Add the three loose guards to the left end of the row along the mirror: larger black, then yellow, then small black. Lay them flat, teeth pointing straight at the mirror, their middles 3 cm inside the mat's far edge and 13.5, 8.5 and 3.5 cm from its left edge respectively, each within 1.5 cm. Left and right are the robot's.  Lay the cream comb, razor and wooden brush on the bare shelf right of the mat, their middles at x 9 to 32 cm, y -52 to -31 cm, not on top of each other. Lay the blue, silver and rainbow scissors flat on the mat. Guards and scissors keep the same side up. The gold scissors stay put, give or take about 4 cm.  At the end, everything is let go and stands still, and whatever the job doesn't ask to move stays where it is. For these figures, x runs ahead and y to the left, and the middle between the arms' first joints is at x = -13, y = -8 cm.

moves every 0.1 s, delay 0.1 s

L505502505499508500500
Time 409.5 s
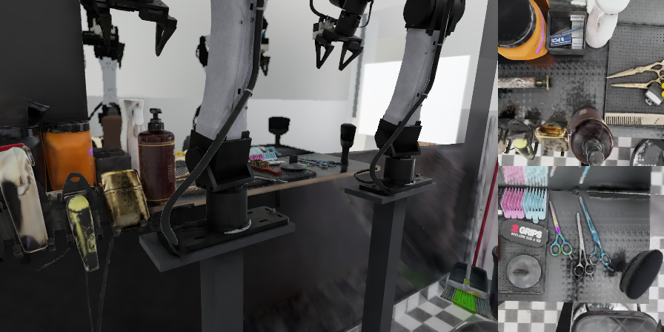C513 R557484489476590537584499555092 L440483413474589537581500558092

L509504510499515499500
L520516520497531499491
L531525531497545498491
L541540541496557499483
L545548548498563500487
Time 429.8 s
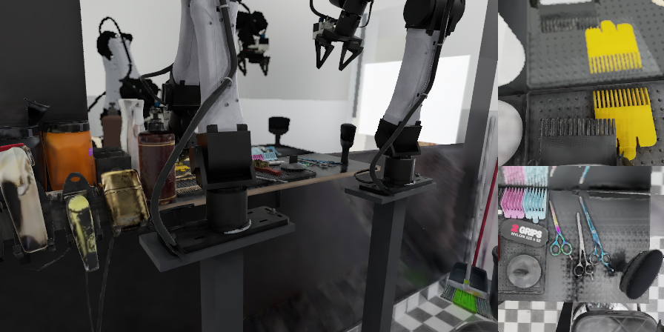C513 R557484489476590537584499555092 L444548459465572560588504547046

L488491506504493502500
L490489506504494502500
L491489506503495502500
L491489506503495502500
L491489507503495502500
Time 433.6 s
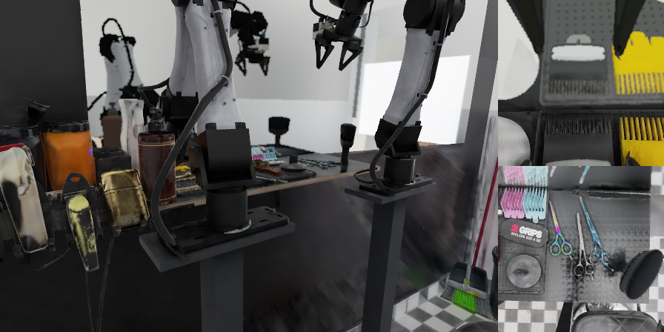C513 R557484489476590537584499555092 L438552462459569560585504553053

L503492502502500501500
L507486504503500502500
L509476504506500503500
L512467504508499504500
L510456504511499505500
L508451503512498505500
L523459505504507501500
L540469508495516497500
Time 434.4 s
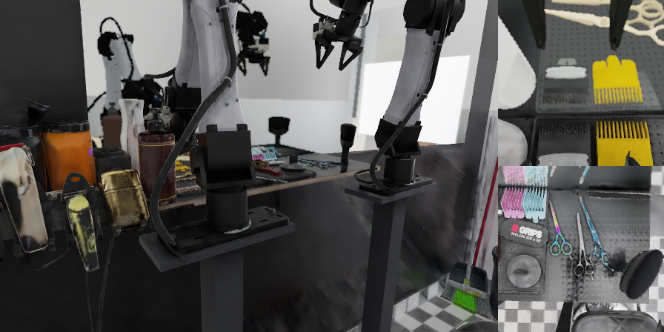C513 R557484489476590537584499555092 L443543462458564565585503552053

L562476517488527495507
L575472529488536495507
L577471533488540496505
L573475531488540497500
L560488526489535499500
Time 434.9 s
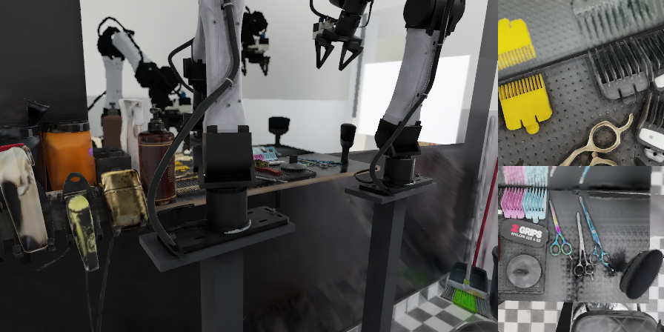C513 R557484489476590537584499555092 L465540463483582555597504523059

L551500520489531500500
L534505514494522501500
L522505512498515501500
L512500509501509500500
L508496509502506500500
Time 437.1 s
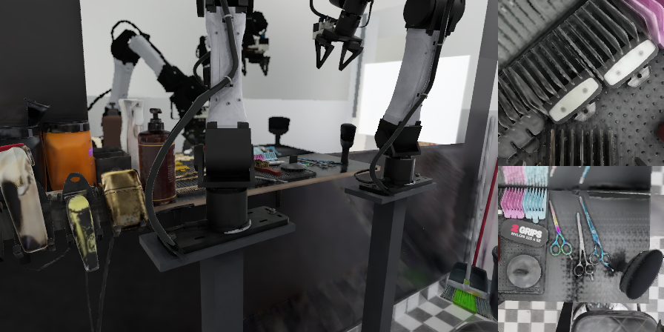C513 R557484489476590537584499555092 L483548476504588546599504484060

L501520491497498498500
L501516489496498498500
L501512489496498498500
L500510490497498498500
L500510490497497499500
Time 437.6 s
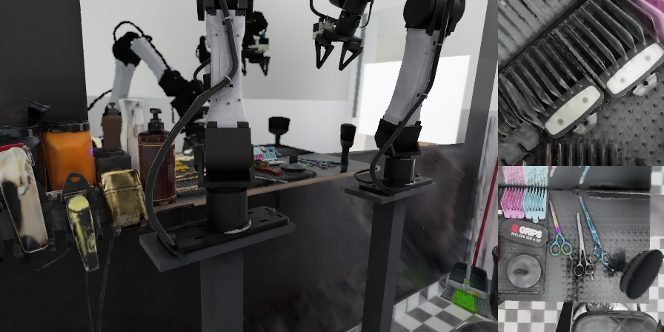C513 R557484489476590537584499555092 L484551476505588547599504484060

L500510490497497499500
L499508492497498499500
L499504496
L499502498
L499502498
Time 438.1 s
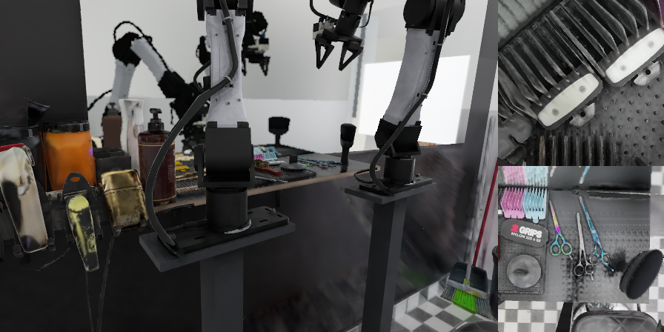C513 R557484489476590537584499555092 L484553474505589545599502485060

L499502498
L499501499
hold
hold
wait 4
L500499500500500500479
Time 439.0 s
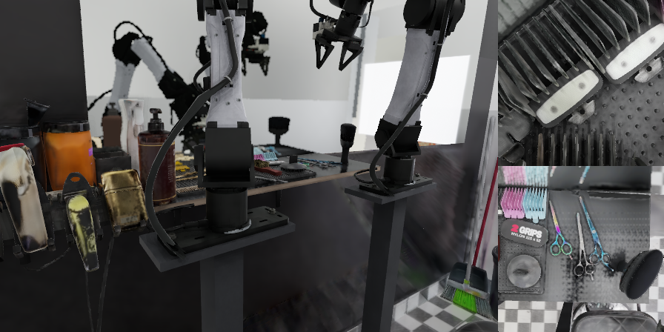C513 R557484489476590537584499555092 L484554474505590544599502485060

L500499500500500500479
L500499501501500500490
L500499501501500500493
L500499501501500500493
L500499501501500500493
L500492502502500500504
L499486503504500500500
L499476505507500501500
L500467507509500501500
L500455509512500501500
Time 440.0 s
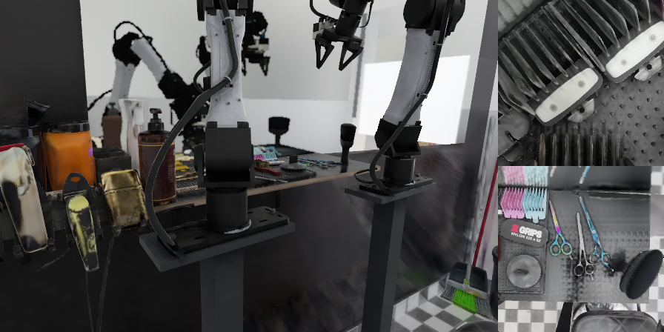C513 R557484489476590537584499555092 L484553474505590544599502485047

L499447510514500501500
L482456507517487501500
L466468504519474500500
L451481496519460500500
L438488492518451501500
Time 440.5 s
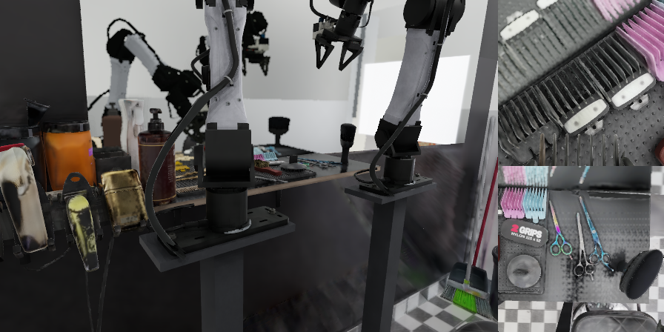C513 R557484489476590537584499555092 L480542477499579561600504498047

L441490491517452503500
L447490492516456504500
L460494493512467504500
L471502493507477503500
L481506493503486502500
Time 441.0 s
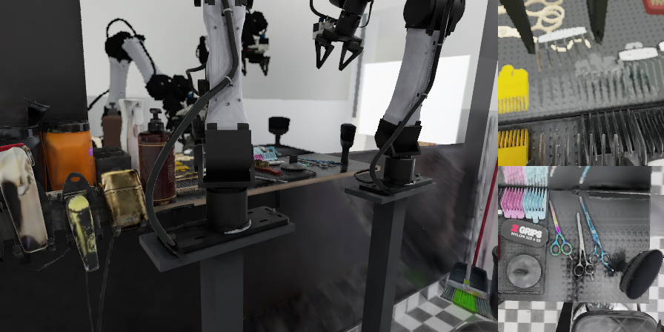C513 R557484489476590537584499555092 L464541477465565567590502544047

L487506494500491502500
L490500496500494502500
L492497498501495502500
L493497498501496502500
L493497498501496502500
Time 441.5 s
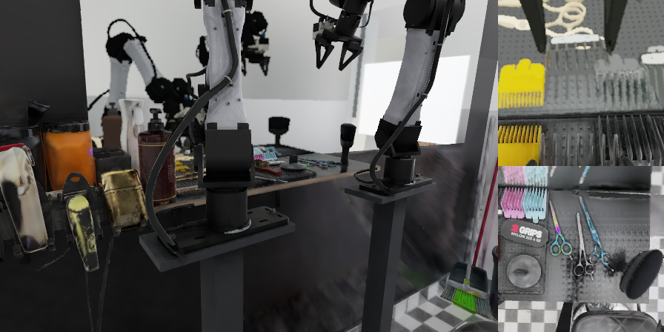C513 R557484489476590537584499555092 L462543476461565565586502551047

L494498499501497502500
L496499499
L497500499
L498501499
hold
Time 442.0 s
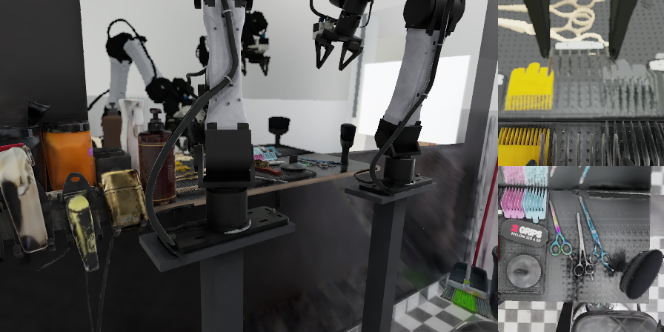C513 R557484489476590537584499555092 L460543475457563565585503553047

hold
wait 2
L499509501498501499500
L497518503496501498500
L498521503497501498500
L501517506
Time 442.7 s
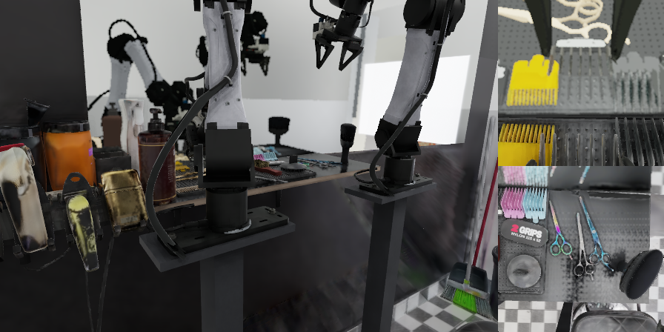C513 R557484489476590537584499555092 L459547474456566562584504554047

L503505507
L504502504
L504500503
L504500503
L504500503
L504500503
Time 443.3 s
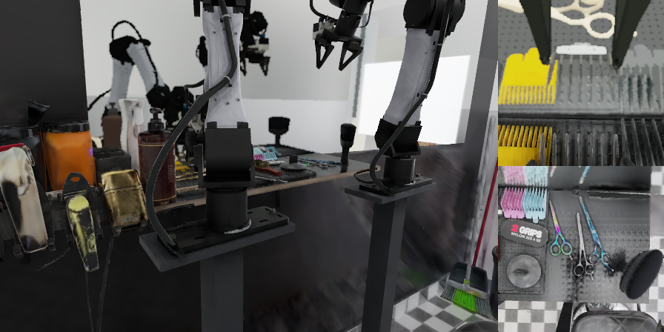C513 R557484489476590537584499555092 L458550475456565562584504555047

L503500502
L503500502
L503500502
L502500502
L502500502
hold
L499498501
L498498501
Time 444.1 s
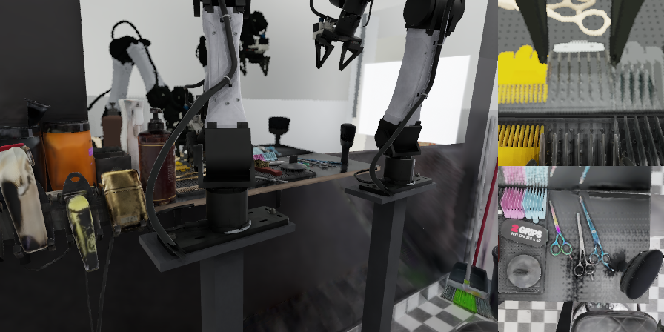C513 R557484489476590537584499555092 L459550476459566563585502553047

L499498501
L499498501
L499498501
L499498501
L499498501
L499498501500499500514
L499498501500499500507
L499498501
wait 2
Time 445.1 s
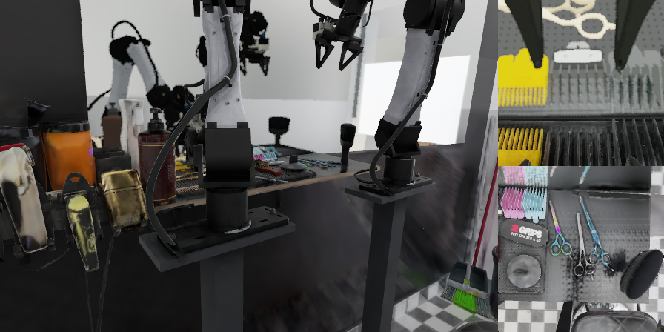C513 R557484489476590537584499555092 L459550476459566563585502553054

hold
R493504495500500500494 L499493501501500500500
R485508490500500500494 L499486502503500501500
R474523482499500500481 L500477502506500501500
R469534477499502500484 L500467503508500501500
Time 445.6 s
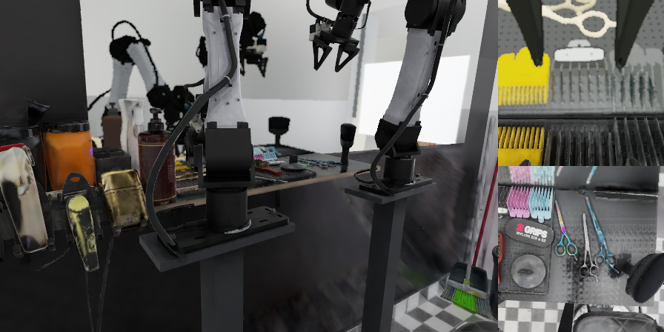C513 R553486487475590536582500558082 L459550476459566562585503553054

R466547472499504499473 L500456502511500502500
R466555471499506499480 L500448500513500502500
R467559470499507499479 L497447487508500500500
R468559471499508499488 L495450474501500498500
R468557473499508499491 L492444461497500497500
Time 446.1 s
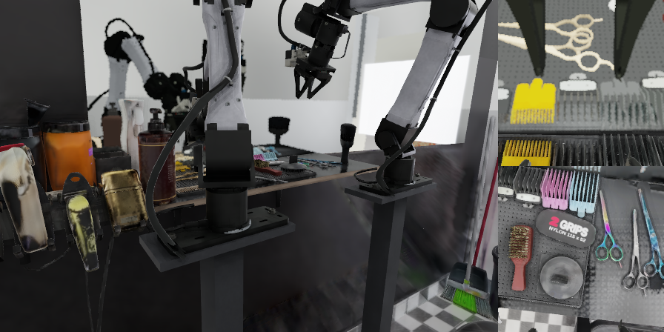C513 R535507475473590534578500563043 L459536475458562567584500554054

R468556474500508499500 L490435458497501495500
R472554477499508498500 L490425458499502495500
R476552479499508497500 L490422459501504495500
R482543485500508497500 L491429455499505494510
R486536488501507498500 L491436451497505494510
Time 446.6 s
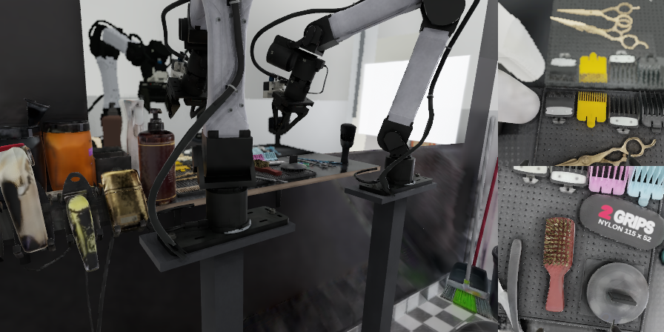C513 R519529464473591533578501562036 L453515453459574554582503558056

R493526493501506498500 L491443449496506494516
R497520496501505498500 L491447447496506494512
R501512500501504499500 L492453451497507494515
R503508500502503498500 L494458455498508495510
R503505501502503498500 L497465465499508496511
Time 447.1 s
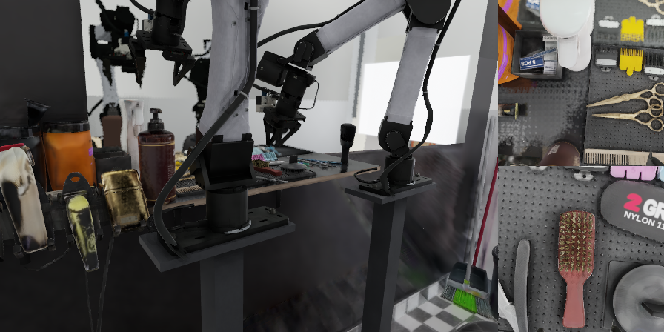C513 R515537461475591533580501559036 L445496428467585540580503560081

R503504501502502499500 L499471472500509497506
R503504501502502499500 L501478482501508498505
R503504501 L502485489502507498500
R502503501 L504492497502507499500
R501502501 L504496502502506499500
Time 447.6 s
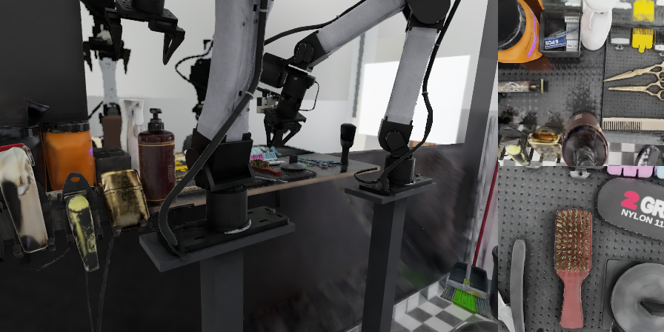C513 R515538461476591534581500558036 L443486416471588537582502557091

L505498503502505498500
L504498503502504498500
L504498502503503498500
L504498502503503499500
L504498502502502499500
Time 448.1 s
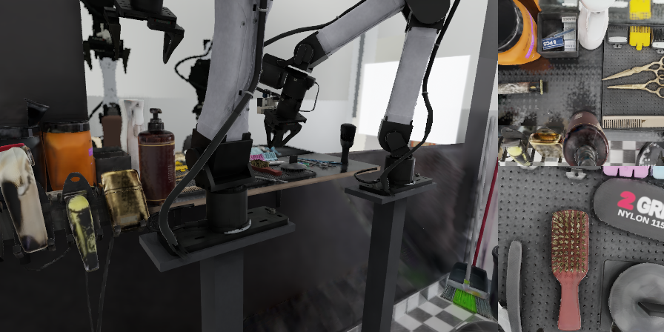C513 R516538461476590535582499558036 L443486416473588538584502555091

L503498501
L502498500
L502498500
hold
hold
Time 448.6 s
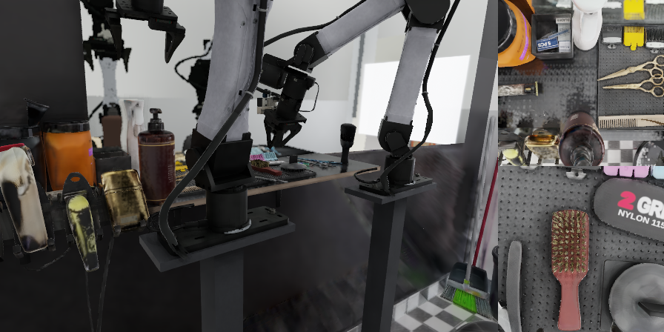C513 R516538461476590535582499558036 L444486417475588540584500553091

hold
hold
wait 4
R498509500
R495518500
R494528500499501498500
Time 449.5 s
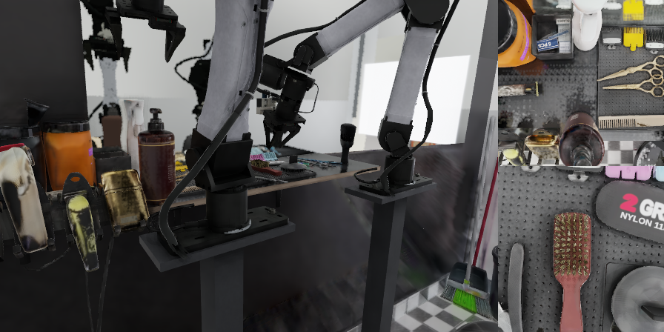C513 R515539461475590536582500558036 L444486417474588540584500553091

R494532500
R496530500
R499526500
R501519500
R501515500
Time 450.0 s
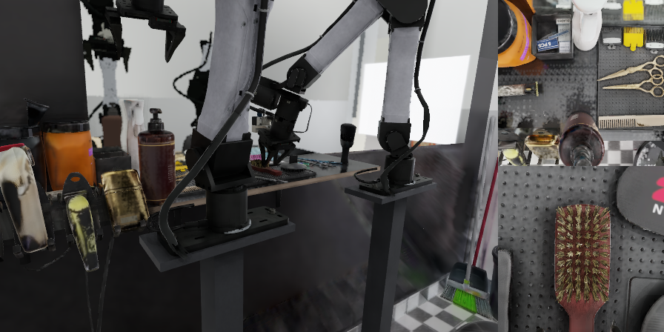C513 R512552461477591535582499558036 L444486417474588540584500553091

R501508501
R501503501
hold
hold
hold
R501499501500501501475
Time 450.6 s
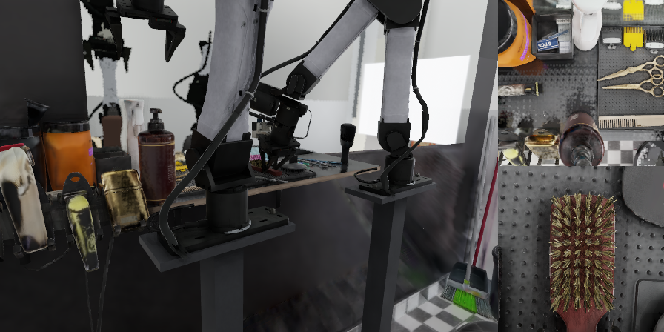C513 R513555461477591535582499558036 L444486417474588540584500554091

R500499501500501501475
R500499501500501500488
R500499501500500500492
R500499501500500500492
R500499501500500500492
hold
R498492502501500503504
R496486502502500505500
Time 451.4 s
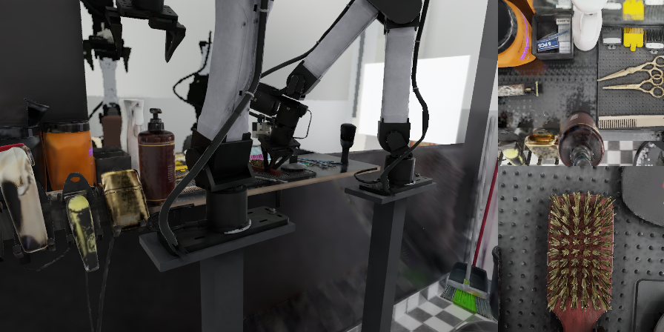C513 R513555461477591535582499557020 L444485417474588540584500554091

R494476502503500508500
R492468503504500511500
R492463504505500513500
R493461504505500513500
R508466518503506508500
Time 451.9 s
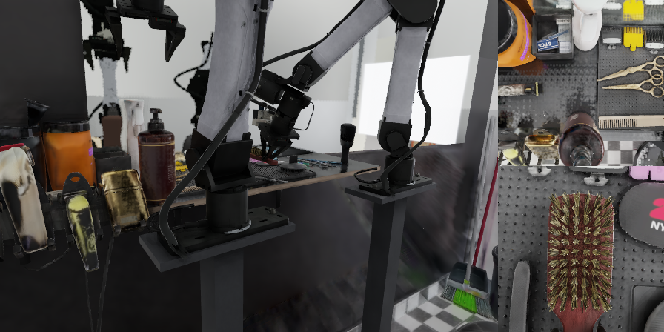C513 R510547462469587538582505557020 L444485417474588540584500554091

R523473532501513503500
R538480551500519500500
R542479562500521500500
R544479569501522501500
R543481569501520501500
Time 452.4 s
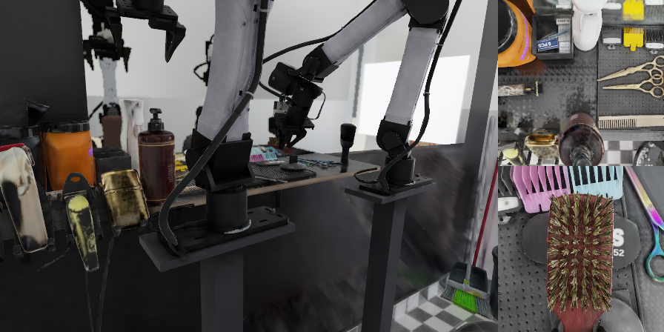C513 R524541475478587543592504538020 L444485417474588540584500554091

R543485568499520500500
R544490567497521499500
R545492567496523499500
R546492568497524499500
R542495565497524500500
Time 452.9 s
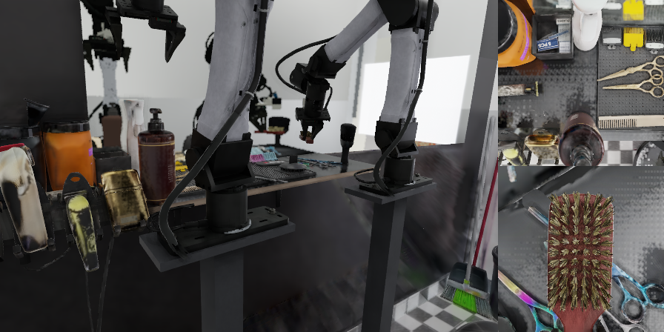C513 R549538506501590544600500497020 L444485417474588540584500554091

R540498561498524500500
R527510544499518500500
R517521530501512500500
R507521517502506500500
R503516510502503500500
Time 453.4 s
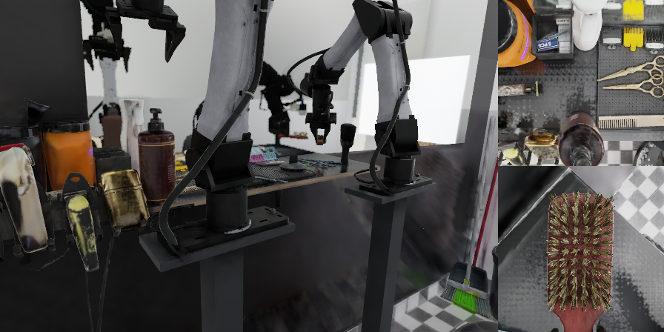C513 R561544524513591538596498472020 L444485417474588540584500554091

R504509504
R505507500
R505505500
R505505501
R505504501
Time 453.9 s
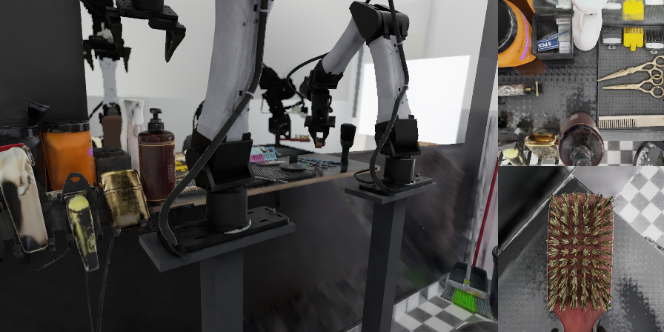C513 R561546525513591540596499471020 L444485417474588540584500554091

R505504501
R504504500
R502503500
hold
hold
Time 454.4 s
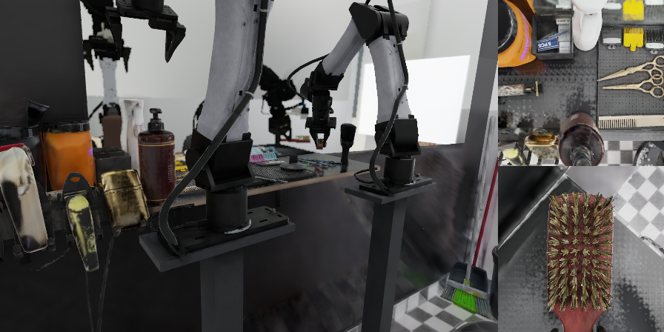C513 R562547525514591539596498470020 L444485417474588540584500554091

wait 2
R499507502
R499514504500501500500
R500520503
R500522501499502500500
R500517500
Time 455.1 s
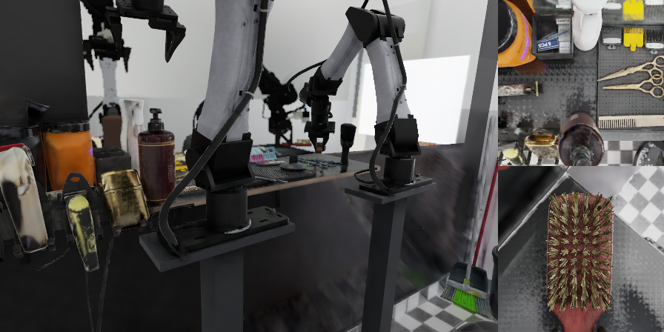C513 R562552527514591540595499470020 L444485417474588540584500554091

R500513500
R500507500
R500503500
hold
hold
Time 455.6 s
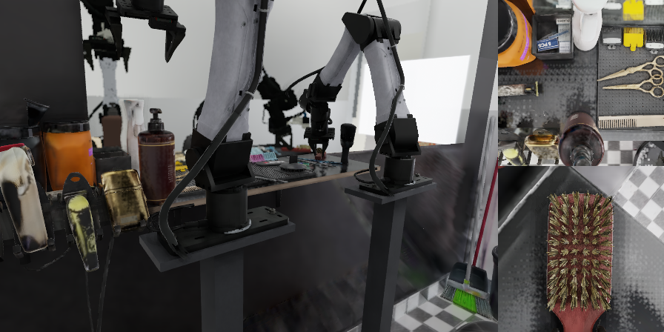C513 R562556527514591539595498468020 L444485417474588540584500554091

R499499500500500500516
R499499500500500500516
R499499500500500500510
hold
hold
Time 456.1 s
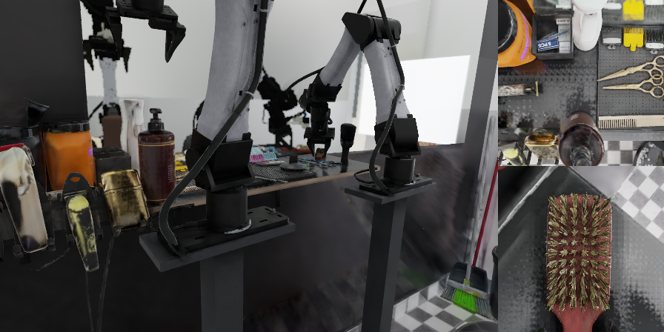C513 R562556527515591539595498468035 L444485417474588540584500554091

hold
R499493502501499501500
R498486503503499502500
R497477505506499502500
R497467507508499503500
R496456509511499504500
R496450509513499505500
R487452496508488504500
R478455483503477502500
R463466466499460500495
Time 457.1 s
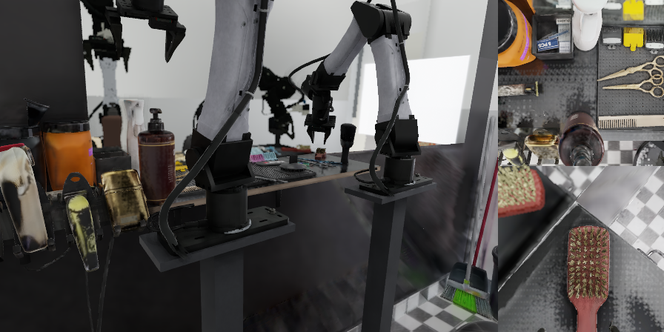C513 R561543528511587548596505471035 L444485417474588540584500554091

R449475455497448499495
R442484448496440498500
R442488449496437498500
R448490454498440498500
R453490458499443498500
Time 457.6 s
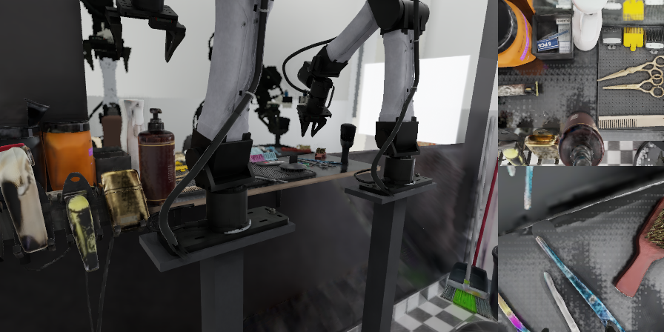C513 R548537514489590543598501522030 L444485417474588540584500554091

R462498466500453499500
R468505473501462501500
R478508481501474502500
R485509487500483503500
R489505491500489503500
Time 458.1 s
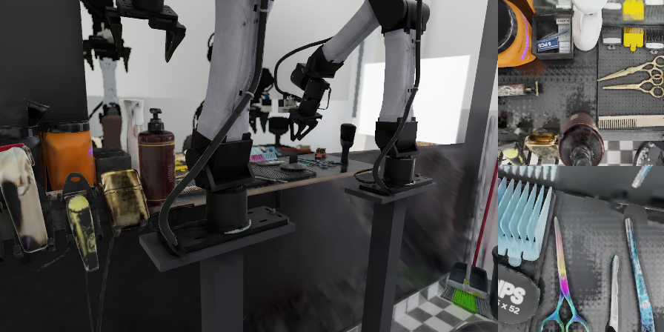C513 R536539503474592530573498568030 L444485417474588540584500554091

R490503492499492503500
R491502492499494503500
R491501493499495503500
R491501493498495503500
R491500493499495503500
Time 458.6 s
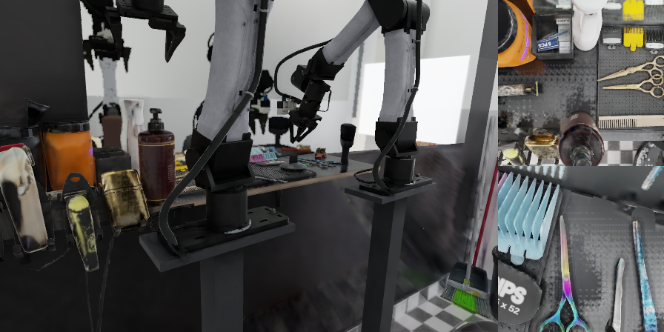C513 R536540503472591530571498571030 L444485417474588540584500554091

R493500494499496502500
R495500496499497502500
R497499498
hold
hold
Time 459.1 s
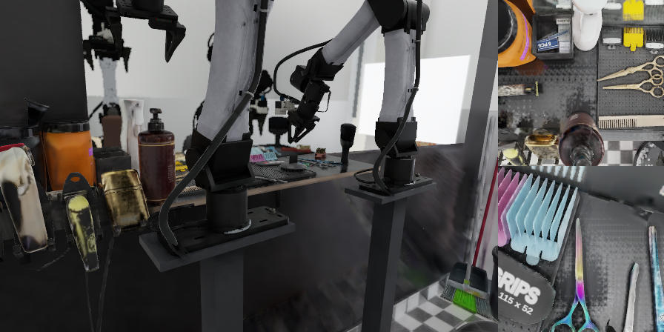C513 R534540501469591528568501574030 L444485417474588540584500554091

hold
hold
R499508502
R497518503
R496529503
R496537502498500498500
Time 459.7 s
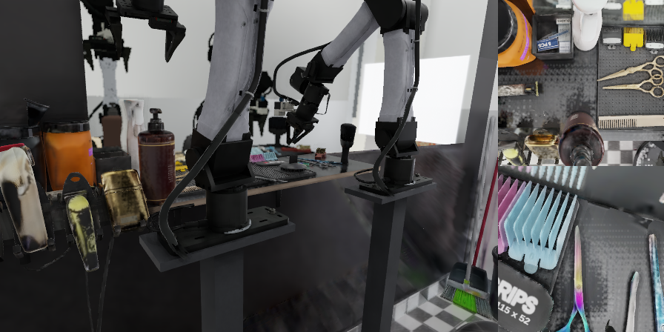C513 R533541502467590529567500574030 L444485416474588540584500554091

R498535501498501498500
R499531500
R501524499
R502519499
R503512499
